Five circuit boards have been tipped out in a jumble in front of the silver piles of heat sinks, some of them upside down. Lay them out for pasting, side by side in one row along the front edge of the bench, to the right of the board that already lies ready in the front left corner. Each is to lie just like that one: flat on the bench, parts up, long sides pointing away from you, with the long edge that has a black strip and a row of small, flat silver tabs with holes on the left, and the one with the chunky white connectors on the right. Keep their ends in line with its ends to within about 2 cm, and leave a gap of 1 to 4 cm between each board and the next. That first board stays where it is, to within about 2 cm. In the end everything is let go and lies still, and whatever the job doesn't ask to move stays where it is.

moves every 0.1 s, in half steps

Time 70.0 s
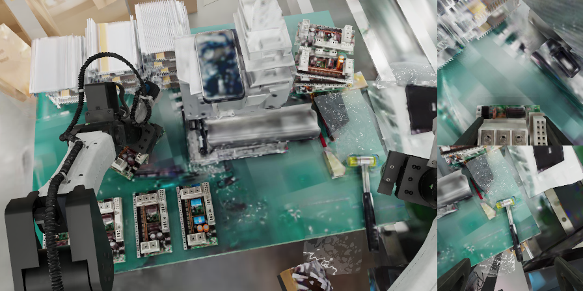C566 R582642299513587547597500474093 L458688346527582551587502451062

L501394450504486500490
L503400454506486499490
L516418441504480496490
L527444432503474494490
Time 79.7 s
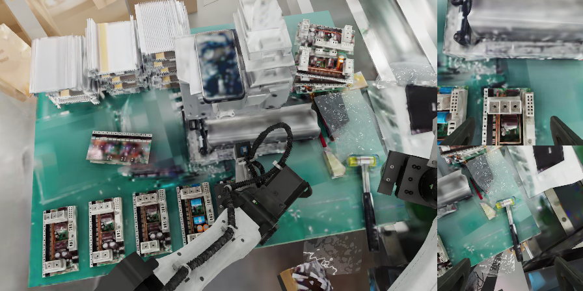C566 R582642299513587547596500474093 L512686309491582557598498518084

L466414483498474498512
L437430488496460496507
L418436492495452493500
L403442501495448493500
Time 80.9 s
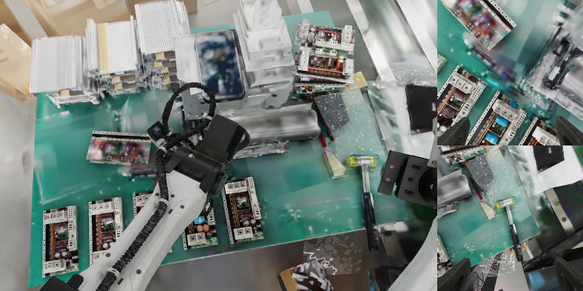C566 R582642299513587547596500474093 L479673313472588539571492570093

L422472520495470491500
L423480523493472491500
L423488527491472491500
L446498517489480493500
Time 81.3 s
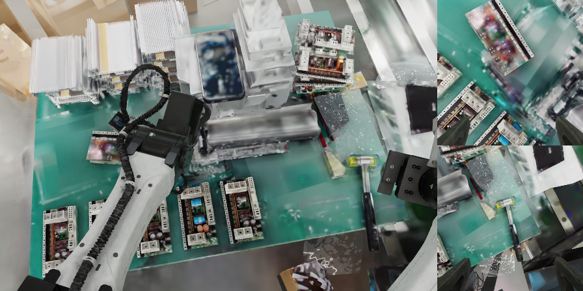C566 R582642299513587547596500474093 L465670319470589534557488581093

L448508519486480495500
L446512523487476493500
L439512532487472493500
L430518535487466493500
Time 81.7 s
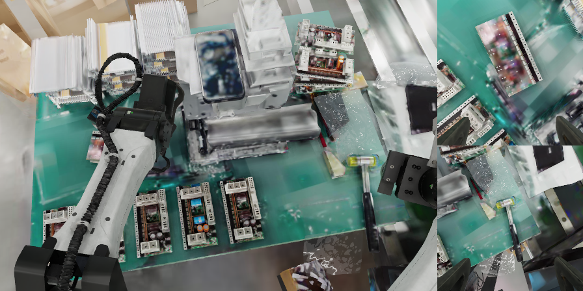C566 R582642299513587547596500474093 L455673324468591526545490589093

L436524536485466492500
L451524529485470490500
L460526522485470490500
L467524513487472493500
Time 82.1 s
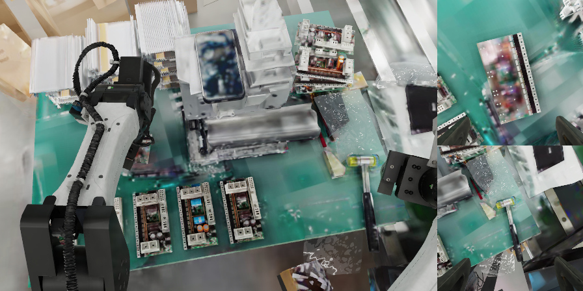C566 R582642299513587547596500474093 L447678332468593517529492595093

L473522509487474493500
L478520504486476495500
L484512498486482495500
L486510495488484495500
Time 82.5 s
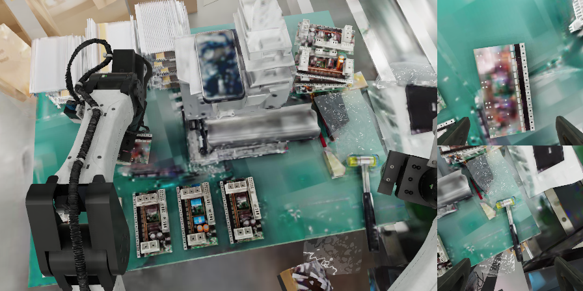C566 R582642299513587547596500474093 L443681335468594512518493598093

L489510493488486495500
L489512493488486497500
L488514495486486497500
L489514493486486497500
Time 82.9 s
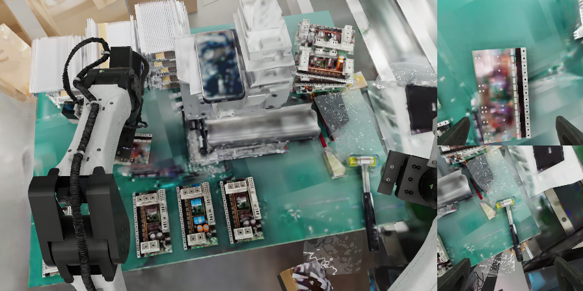C566 R582642299513587547596500474093 L441682337469595509512494599093

L489512493486486495500
L491510487488488497500
L495506485488492497500
L498504482488496497500
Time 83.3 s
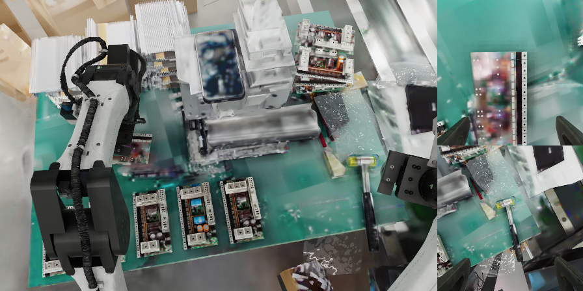C566 R582642299513587547596500474093 L440683338469595507507495600093

L500502484488498497500
L500502484488498497500
L497502486490498497500
L497504486490498499500
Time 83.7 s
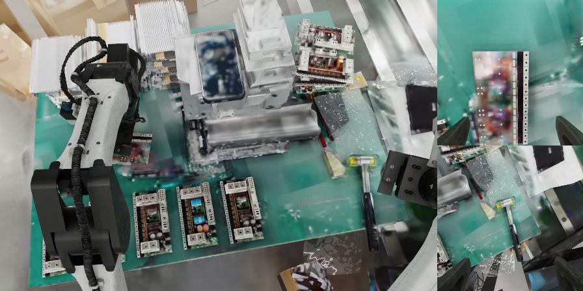C566 R582642299513587547596500474093 L440683337470595505506497600093

L499504486492500499500
L501502492
L500500496
hold
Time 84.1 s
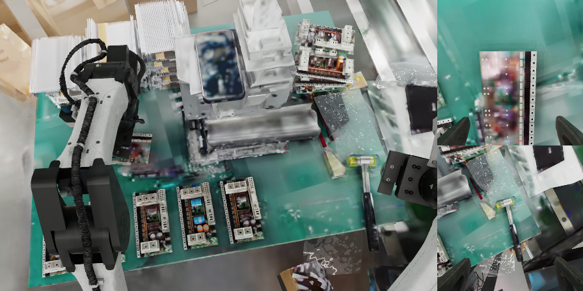C566 R582642299513587547596500474093 L440684336470595502506500600093

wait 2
L492512495500500504500
L485526488497500506500
L485536488497498506500
L487540491499498506500
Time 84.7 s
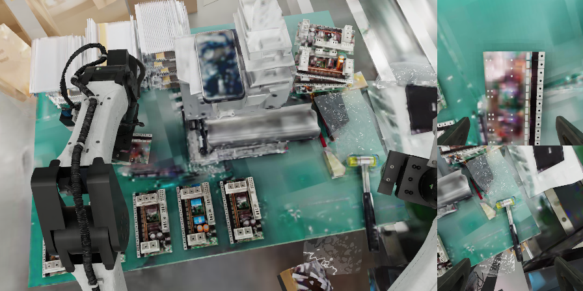C566 R582642299513587547596500474093 L440686334470595500505502600093

L488534501503500506500
L490530503503500506500
L489526505503500506500
L490522503503500506500
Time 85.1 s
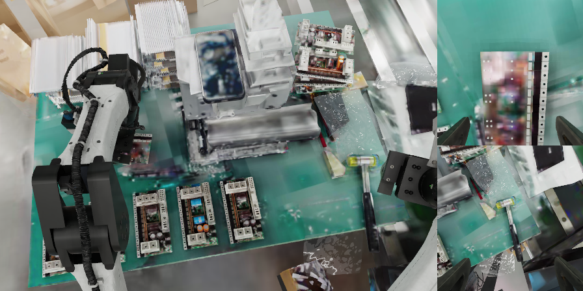C566 R582642299513587547596500474093 L439689334470595500505501600093

L490528501501500506500
L490532499501500506500
L490534499501500506500
L490536499501500506500
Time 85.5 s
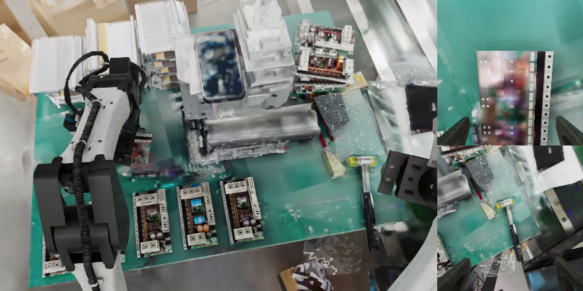C566 R582642299513587547596500474093 L439692334470595500505501600093

L490530501501500506500
L490524501501500506500
L490518501501500506500
L490516499501500506500
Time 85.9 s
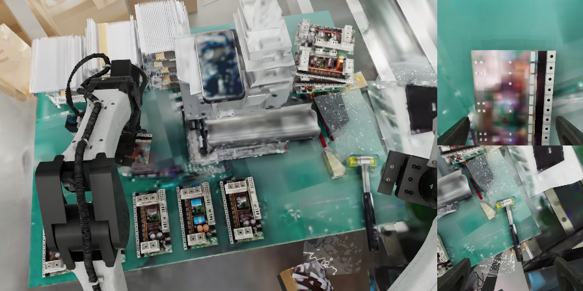C566 R582642299513587547596500474093 L439693334470595501505501600093

L490514497499500506500
L490516497499500506500
L490512497499500506500
L492506499
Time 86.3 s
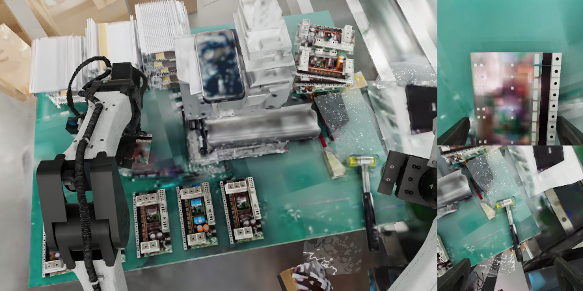C566 R582642299513587547596500474093 L439695334469595500505501600093

L496502502502500504463
L498500502502500502463
L500500500500500500480
L500500498498502500480
L500500498500502500480
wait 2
R483504506499504514500 L500484498
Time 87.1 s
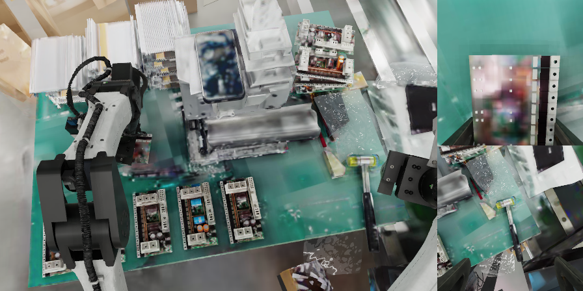C566 R582642299513587547596500474093 L438695334468595501505501600077

R469508511497508528500 L500468498
R442514516496512544500 L500442498
R416518520495512554500 L502416498
R396522516494514558500 L509408493505500492490
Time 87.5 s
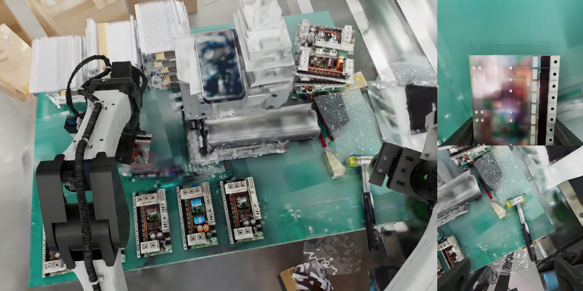C566 R576645303502589546594513470093 L438693334468595499505502600077

R390522513492514558500 L515406491512502485490
R405522505491514551500 L517418486512502481490
R401530500487512551500 L526418480517502474490
R398536498485514551500 L534424477519504468490
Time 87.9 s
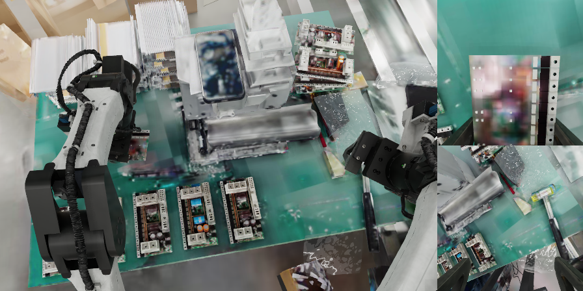C566 R564647306487588545589530465093 L439688332474596502504499600077

R396534498485512551500 L540434478520506464490
R394532498485512549500 L546436486524506462490
R396526500485512547500 L551436495528506461490
R395522502488512545500 L552434499530508459490
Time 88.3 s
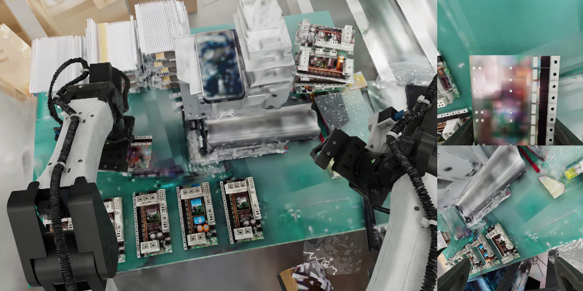C566 R550653307471588539580544460093 L443685326489599504503496600077

R397518504490512545500 L556430503532508459490
R397516506490514543500 L556428505534508457490
R397512506492512543500 L558428504534510457490
R397510508492512543500 L560426502536510457490
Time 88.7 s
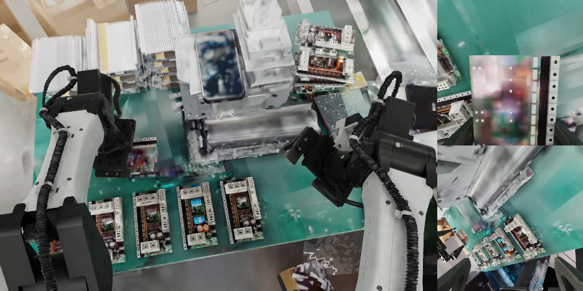C566 R535657309457583534570555454093 L448682323505599512502488599077

R399508508492512543500 L562424502536512457490
R401508508490512543500 L562422504538512460490
R401506506490512545500 L564418504538512458490
R401506506488512545500 L564414502540514458490
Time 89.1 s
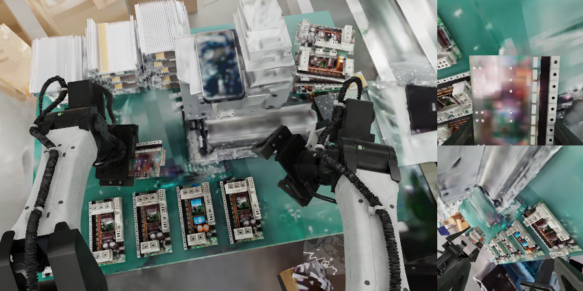C566 R521661310444577531557563448093 L454679319520596519501481598077

R407504507488510543500 L562414504540514460490
R407500507488508545500 L564410500542516458490
R405502507485508547500 L569406497545516454490
R417504504486506543500 L562410498540516458490
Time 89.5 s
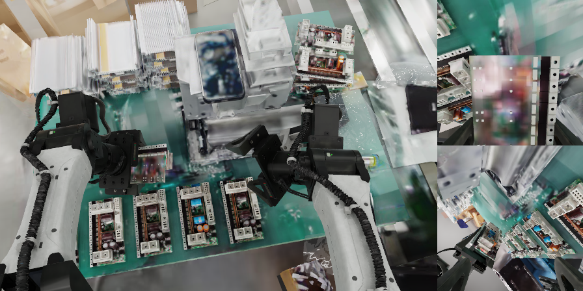C566 R507663311432567529544569442093 L460674315535590527500472596077

R415504504481506546500 L565404492545518456490
R411506507479506550500 L570398487549520453490
R431504503482502540500 L559408490544518460490
R434500502480500542500 L561400488546518458490
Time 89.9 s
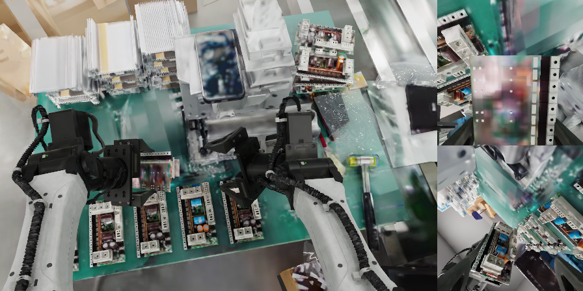C566 R496665312421556526529571436093 L466669311549580534498463593077

R439494504480500544500 L561398488550520457490
R446498497482498538500 L556406487546518460490
R456496494480496536500 L552404485546518462490
R466488497483496534500 L547406489546518464490
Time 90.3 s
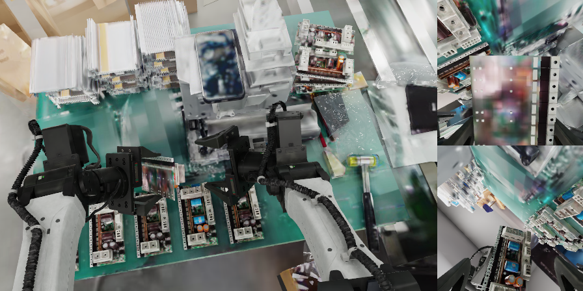C566 R490665314414545523517569430093 L471664307560569539495454589077

R470490495483494532500 L544412484544518466490
R473496487483492528500 L542414486541518468490
R477496484488492521500 L535420495539516476490
R483496484492492515500 L532424497536514477490
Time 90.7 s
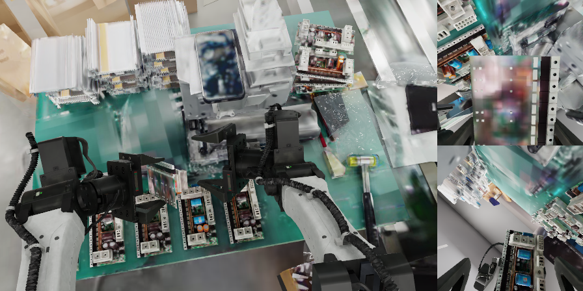C566 R487664315410537521510567427093 L473662304567562542493449586077

R487496485493494511500 L531426495536514477490
R490502483493494509500 L529426491536514477490
R492504481493494507500 L529424489536514477490
R492506481493494505500 L529424489536514477490
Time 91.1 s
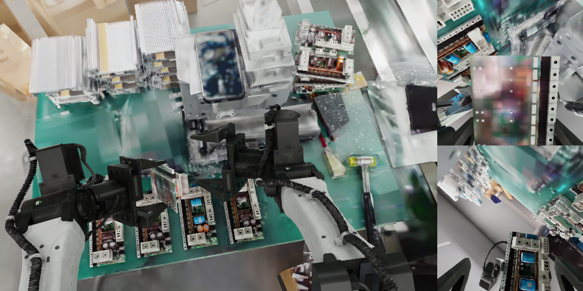C566 R487664314409535521509567426093 L475660302570557544491446584077

R493506485493494505500 L529426491536514477490
R495502489496496504500 L526430497534514481490
R497502494 L522432500532512483490
L520434502529512487490
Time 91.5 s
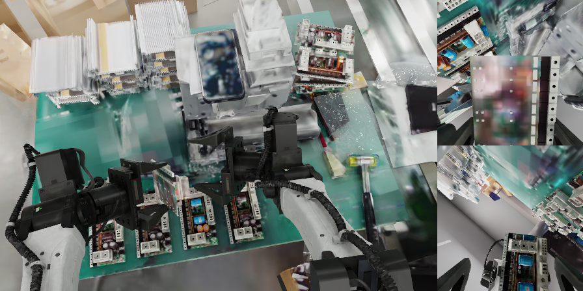C566 R486664313407533518509565425093 L475659301572553545490444583077

L520436502529512487490
L520436502529512487490
L520440502525510486490
L516454502519508488490
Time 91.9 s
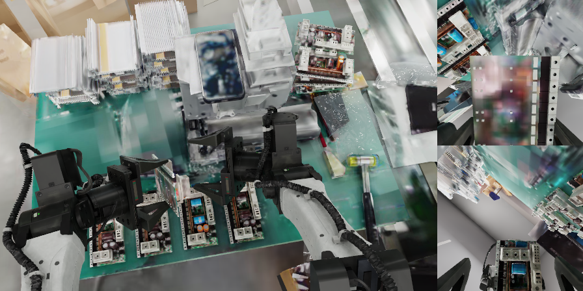C566 R486664313407533517509565425093 L477655301574548547491438578077

L512468501511506489490
L508480501507506493490
L504488500502504496490
L502492502
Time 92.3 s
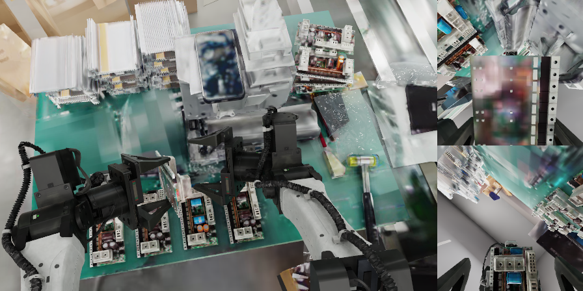C566 R486664313407533517509565425093 L478652301577543547491435575077

L500494502
hold
hold
L500504498
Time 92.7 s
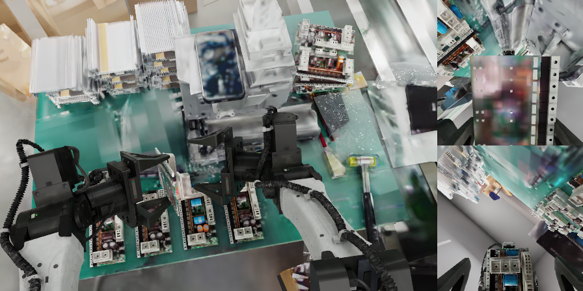C566 R486664313407533517509565425093 L478651301577543548491434574077

L500506498
L500506498
L500506500
L500506500
